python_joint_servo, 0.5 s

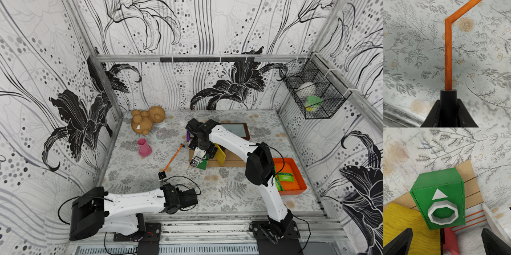R joints 44 128 118 -72 6 -107, 347 6 110, 17 1 -99, 49 87 10, 88. L joints -72 71 38 -59 -32 -93, 140 178 79, 51 20 -84, 35 -94 -1, 17. Camera -146 69 908, 64 -1 -77, -2 -100 0
right.servo_j([0.769, 2.241, 2.063, -1.265, 0.102, -1.862])
right.gripper.move(0.088)
left.servo_j([-1.264, 1.230, 0.662, -1.035, -0.556, -1.615])
left.gripper.move(0.017)

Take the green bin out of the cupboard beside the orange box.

right.servo_j([0.789, 2.317, 2.143, -1.337, 0.164, -1.917])
right.gripper.move(0.089)
left.gripper.move(0.000)
